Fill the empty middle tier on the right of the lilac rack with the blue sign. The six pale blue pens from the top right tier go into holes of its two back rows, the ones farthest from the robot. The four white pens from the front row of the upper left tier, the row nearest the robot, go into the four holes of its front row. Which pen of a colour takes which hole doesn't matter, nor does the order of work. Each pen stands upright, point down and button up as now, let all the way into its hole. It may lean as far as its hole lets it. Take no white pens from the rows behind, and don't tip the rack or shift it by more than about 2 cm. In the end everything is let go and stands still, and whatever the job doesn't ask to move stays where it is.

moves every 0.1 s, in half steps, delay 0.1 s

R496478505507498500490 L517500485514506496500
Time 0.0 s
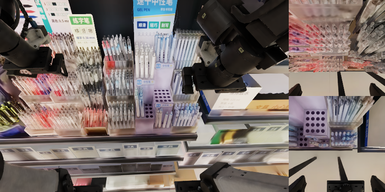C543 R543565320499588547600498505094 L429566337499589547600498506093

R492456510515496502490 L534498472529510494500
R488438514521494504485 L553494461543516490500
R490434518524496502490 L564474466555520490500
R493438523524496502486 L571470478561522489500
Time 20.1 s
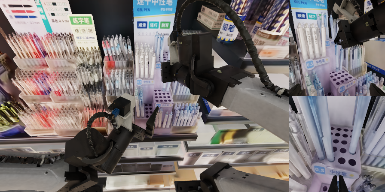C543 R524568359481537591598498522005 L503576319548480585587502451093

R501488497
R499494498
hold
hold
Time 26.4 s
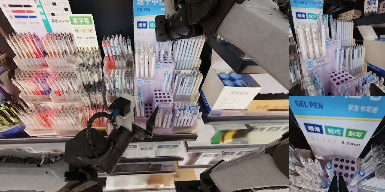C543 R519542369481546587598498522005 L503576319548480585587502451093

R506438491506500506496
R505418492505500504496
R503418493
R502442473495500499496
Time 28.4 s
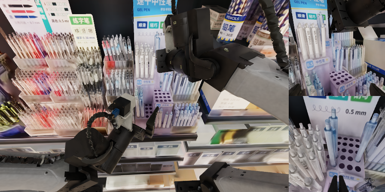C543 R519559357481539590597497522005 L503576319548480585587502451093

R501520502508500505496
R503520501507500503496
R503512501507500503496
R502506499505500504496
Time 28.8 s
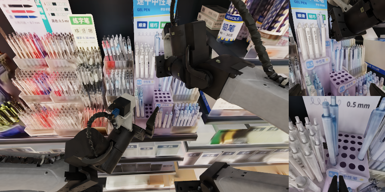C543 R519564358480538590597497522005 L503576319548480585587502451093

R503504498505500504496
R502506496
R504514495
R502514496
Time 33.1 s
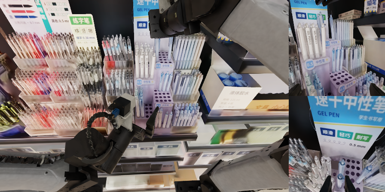C543 R513537363480542588597496523021 L503576319548480585587502451093

R502524515
R497526514
R495520515
R496518516
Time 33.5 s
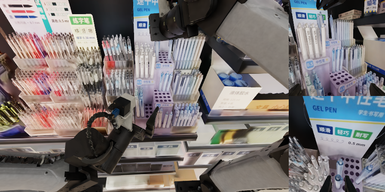C543 R514540365482544588597496522021 L503576319548480585587502451093

R494518518
R495516515
R495512510
R495508508
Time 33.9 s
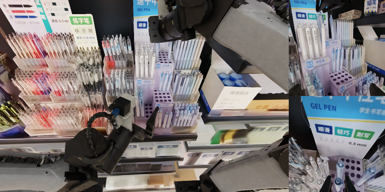C543 R514542366482543588597496522021 L503576319548480585587502451093

R497508507
R497508507
R499508505
R499506503
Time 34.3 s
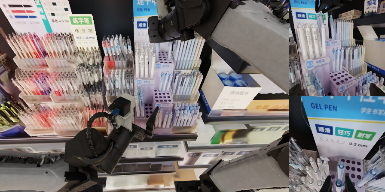C543 R513542367482544588597495522021 L503576319548480585587502451093

hold
hold
hold
R500500500500500500479
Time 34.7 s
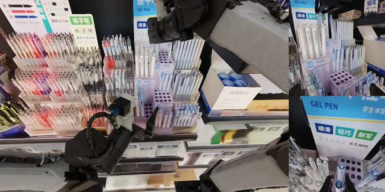C543 R513543367482544588597495523021 L503576319548480585587502451093

R500500500500500500479
R502500499500500500492
hold
hold
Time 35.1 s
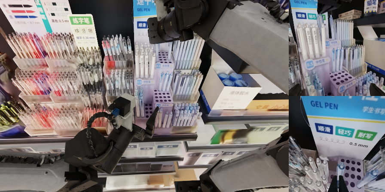C543 R513543367482544588597494523005 L503576319548480585587502451093

hold
R504496500498500504496
R507492500498500508496
R510480501499500510496
R509470499499502510496
R508454498501502509496
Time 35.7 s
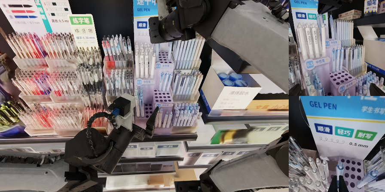C543 R514542368480544587597497523005 L503576319548480585587502451093

R505440497501502506496
R505424497
R505414497
R519426477
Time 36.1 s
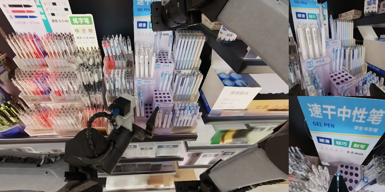C543 R514532369479541589597499523005 L503576319548480585587502451093

R531448455493502500496
R547484431489502497496
R553502421492502498496
R555508417
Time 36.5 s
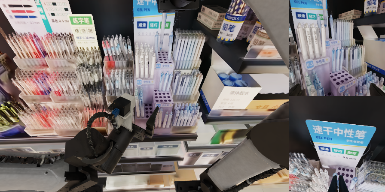C543 R519523363480541589597499522005 L503576319548480585587502451093

R555514417501500502496
R550520425505500501496
R533548450508500502496
R513556476511500503496
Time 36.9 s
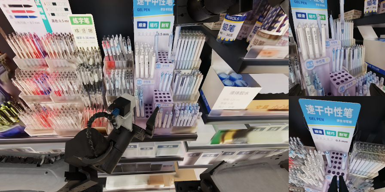C543 R527528352481543588598498522005 L503576319548480585587502451093

R500554496514500503496
R495550508515500505496
R496546512516500507496
R499544510516500507496
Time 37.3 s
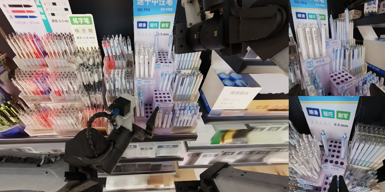C543 R528543350481544588598497522005 L503576319548480585587502451093

R499544514516500507496
R501540518516500507496
R500534519514500508496
R498512515514498508496
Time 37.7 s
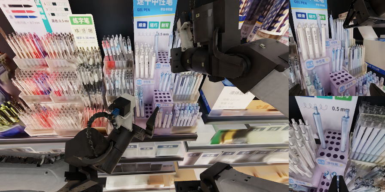C543 R529559352483543589598497521005 L503576319548480585587502451093

R497502511514498508496
R497498507513498506496
R498504504510498505496
R498504504509498504496
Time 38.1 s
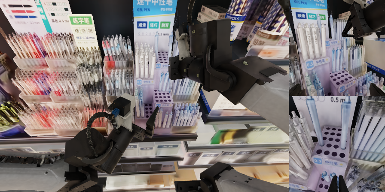C543 R529563353482541589598498521005 L503576319548480585587502451093

R499500503509498504496
R501494502509500504496
R500496500507500503496
R500496500507500503496
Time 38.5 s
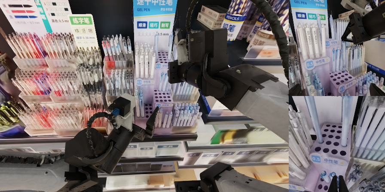C543 R529566354481539590598498522005 L503576319548480585587502451093

R500498500507500503496
R500500500507500503496
R501494497507500503496
R501490497505500504496
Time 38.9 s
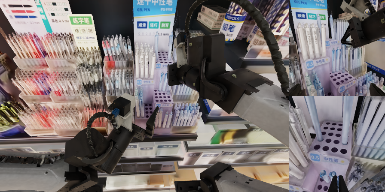C543 R528569354481539590598498522005 L503576319548480585587502451093

R501486497
R501486497
R501486497
R501486497
R501486497
R502488499
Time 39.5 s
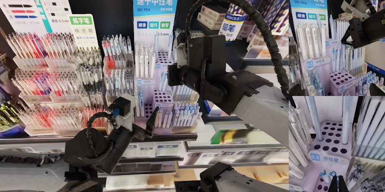C543 R529568354481538590598498522005 L503576319548480585587502451093

R500492500
R500494500
R500496500
R500496500
R500496500
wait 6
R501506502
R502516503
R503526505499500503496
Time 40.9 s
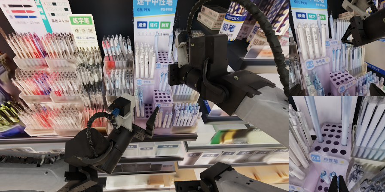C543 R529567354480536591598499522005 L503576319548480585587502451093

R503538505495498503496
R501540506494498501496
R500534504
R498526504496498500514
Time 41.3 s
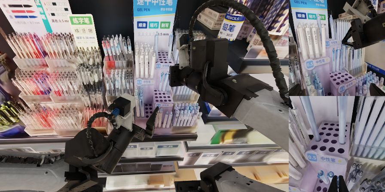C543 R530569355479536591598501522005 L503576319548480585587502451093

R498522504497500499510
R497520502496500498507
R498522501
R498526501493500497500
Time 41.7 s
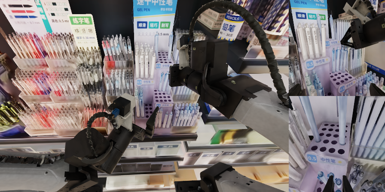C543 R530569355479535591598502522015 L503576319548480585587502451093

R500524500493500497500
R498520501
R499492498497500499507
R499466498499500498507
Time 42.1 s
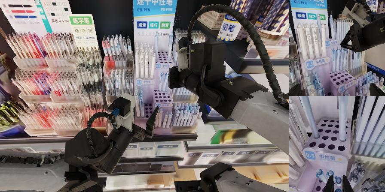C543 R529572355479537590598501522017 L503576319548480585587502451093

R501424502496500498505
R500386504493500497500
R503366505489500493500
R504376500479500489500
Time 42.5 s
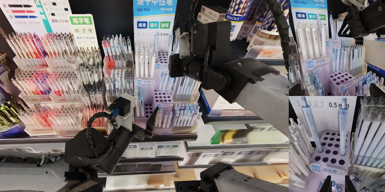C543 R528554358479536591598502522021 L503576319548480585587502451093

R506406499475500485500
R510430497472500484500
R509470515475500485500
R509492534479500489500
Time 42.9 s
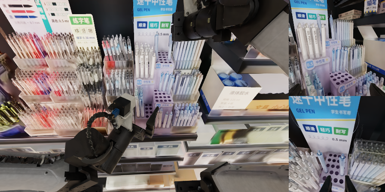C543 R528535361481541589598501521021 L503576319548480585587502451093

R506514525482498490500
R502520529488496491500
R498510527494494494500
R500498531
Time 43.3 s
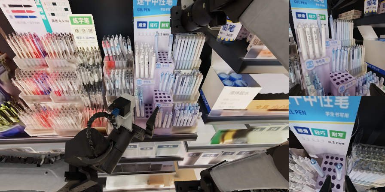C543 R528538367482548586598499520021 L503576319548480585587502451093

R496502528
R495504522
R496502516
R498506515
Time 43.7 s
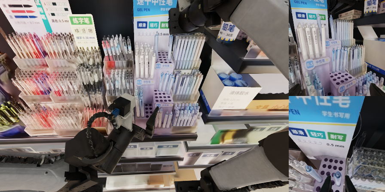C543 R528540372482549585598499521021 L503576319548480585587502451093

R498510515
R498508515
R498510515
R496512516
